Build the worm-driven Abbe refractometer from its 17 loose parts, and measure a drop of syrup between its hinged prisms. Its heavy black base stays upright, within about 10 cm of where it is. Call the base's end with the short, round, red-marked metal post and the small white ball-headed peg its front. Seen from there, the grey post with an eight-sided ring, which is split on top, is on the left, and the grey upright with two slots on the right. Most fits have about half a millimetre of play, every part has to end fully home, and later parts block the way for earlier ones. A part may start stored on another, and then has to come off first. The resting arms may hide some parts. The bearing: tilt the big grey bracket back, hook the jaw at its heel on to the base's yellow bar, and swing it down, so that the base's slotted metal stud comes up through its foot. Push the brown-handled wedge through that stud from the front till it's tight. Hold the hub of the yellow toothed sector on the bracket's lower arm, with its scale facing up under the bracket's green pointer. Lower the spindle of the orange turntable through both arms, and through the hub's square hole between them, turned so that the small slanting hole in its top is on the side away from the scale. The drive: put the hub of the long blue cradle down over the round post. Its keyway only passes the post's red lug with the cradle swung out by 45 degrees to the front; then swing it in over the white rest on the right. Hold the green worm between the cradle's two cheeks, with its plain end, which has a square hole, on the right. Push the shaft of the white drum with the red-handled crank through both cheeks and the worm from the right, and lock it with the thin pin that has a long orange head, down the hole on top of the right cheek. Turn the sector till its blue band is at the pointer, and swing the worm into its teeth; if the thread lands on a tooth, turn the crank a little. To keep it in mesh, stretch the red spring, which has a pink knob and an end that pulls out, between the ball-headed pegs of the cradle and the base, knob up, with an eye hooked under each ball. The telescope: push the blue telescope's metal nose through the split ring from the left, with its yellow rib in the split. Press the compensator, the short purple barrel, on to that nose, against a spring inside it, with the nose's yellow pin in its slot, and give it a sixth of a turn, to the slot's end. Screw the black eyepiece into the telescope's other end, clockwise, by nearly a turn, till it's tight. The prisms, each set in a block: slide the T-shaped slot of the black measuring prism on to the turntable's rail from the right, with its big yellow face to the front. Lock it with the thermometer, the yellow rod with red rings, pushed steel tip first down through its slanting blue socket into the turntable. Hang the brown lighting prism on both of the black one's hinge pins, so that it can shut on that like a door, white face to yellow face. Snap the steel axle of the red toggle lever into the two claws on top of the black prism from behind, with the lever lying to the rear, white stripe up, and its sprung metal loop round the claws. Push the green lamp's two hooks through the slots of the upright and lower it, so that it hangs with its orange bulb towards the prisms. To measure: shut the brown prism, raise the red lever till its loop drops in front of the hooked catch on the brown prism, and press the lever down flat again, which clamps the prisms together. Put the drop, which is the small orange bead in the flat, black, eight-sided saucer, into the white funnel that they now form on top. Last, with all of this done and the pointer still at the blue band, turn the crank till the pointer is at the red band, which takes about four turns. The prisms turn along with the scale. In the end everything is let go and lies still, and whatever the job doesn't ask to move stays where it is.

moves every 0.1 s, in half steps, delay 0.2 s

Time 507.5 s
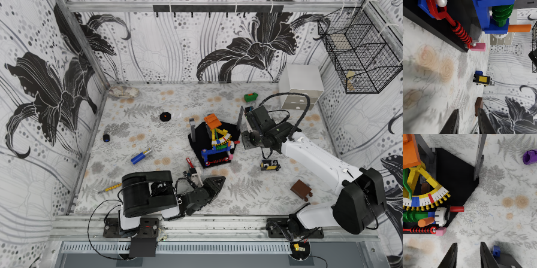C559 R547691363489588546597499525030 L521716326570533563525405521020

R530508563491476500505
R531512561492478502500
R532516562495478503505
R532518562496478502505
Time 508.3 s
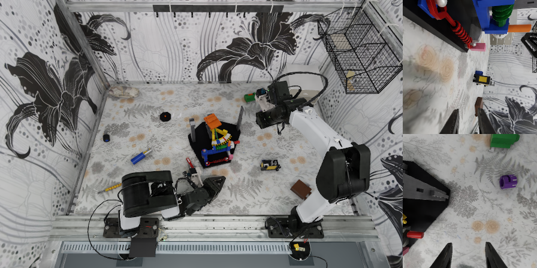C559 R563693384486590542594499535041 L521716326570533563525405521020

R533532569503482505500
R533536569506482506500
R525534559506484506500
R524544560506484506500
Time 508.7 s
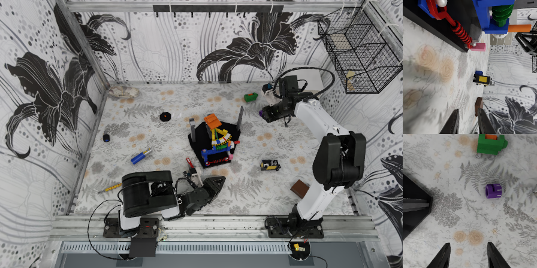C559 R572697394483589542592499539043 L521716326570533563525405521020

R521548564506486506500
R510538552506486506500
R504546545503488505500
R500544541503490505500
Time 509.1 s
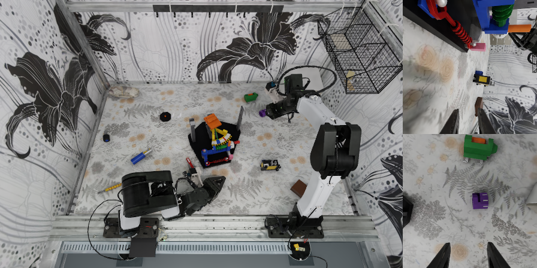C559 R578703402482589542591499541043 L521716326570533563525405521020

R496538539506492506500
R494542535503492505500
R494540531503494505500
R493540529501494506500
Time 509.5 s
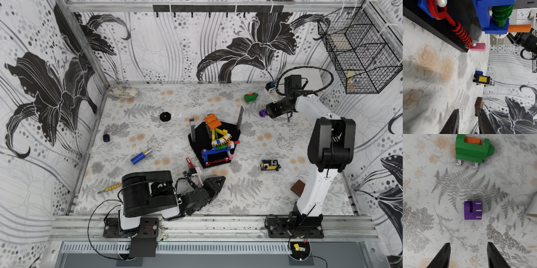C559 R578708406481588543590498543043 L521716326570533563525405521020

R491538525501494506500
R489532522501494506500
R488528520503494505500
R487524518501494506500
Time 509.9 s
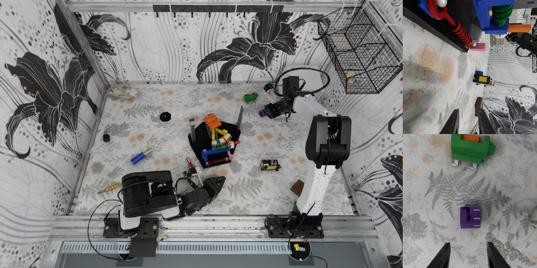C559 R578712409481588543590499543043 L521716326570533563525405521020

R487526518501494506500
R489530517501494506500
R488530516500494504500
R489526513498494505500
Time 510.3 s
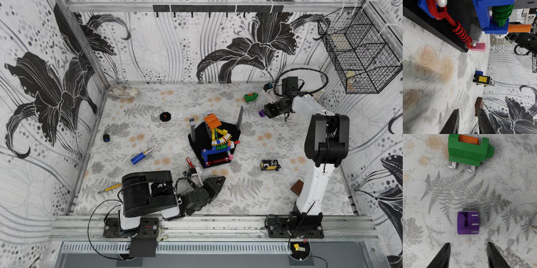C559 R578714411481588544590498543043 L521716326570533563525405521020

R490522510498494505500
R491518509500494504500
R491518505498494505500
R491518505498496505500
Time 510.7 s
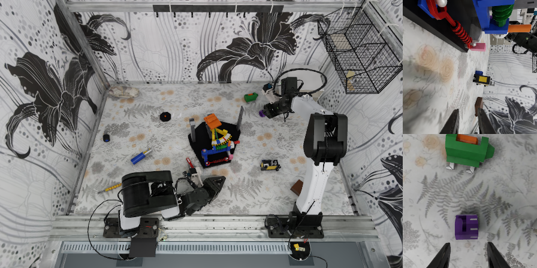C559 R578715412481588544590498544043 L521716326570533563525405521020

R491518505498496505500
R491518505498496505500
R491518505498496505500
R491518505498496505500
R491516505498496505500
R495510503
R497502504
R497498504
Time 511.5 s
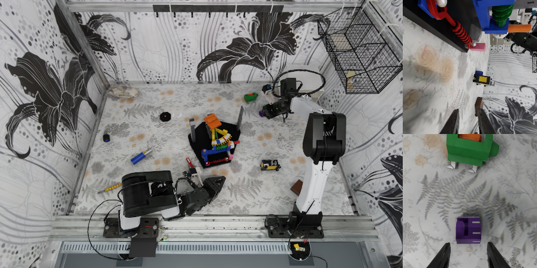C559 R577718412478588542590501545043 L521716326570533563525405521020

R497498504
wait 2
R498510508
R495522512
R495528512
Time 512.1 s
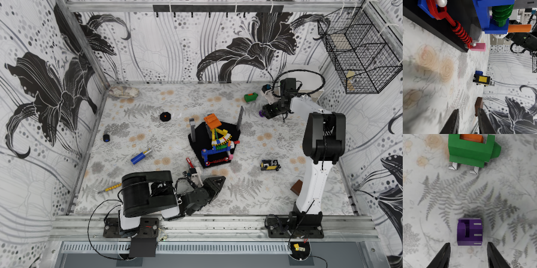C559 R577717412478587543589501545043 L521716326570533563525405521020

R494528510
R494520510
R493514513
R492510511
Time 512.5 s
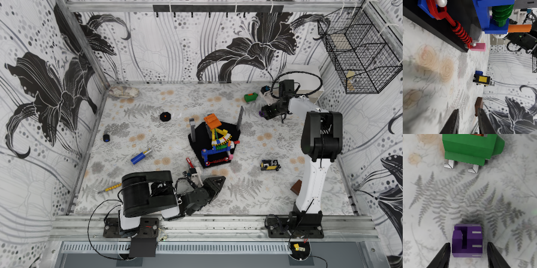C559 R577722414478588542589501545043 L521716326570533563525405521020

R491510509
R490514507
R489512506
R489510504
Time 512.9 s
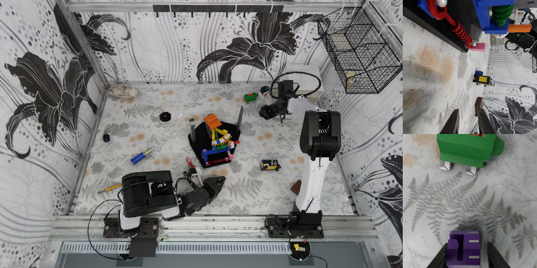C559 R577723415478587543589501545043 L521716326570533563525405521020

R492504502
R492502502
R494500501
R493502499
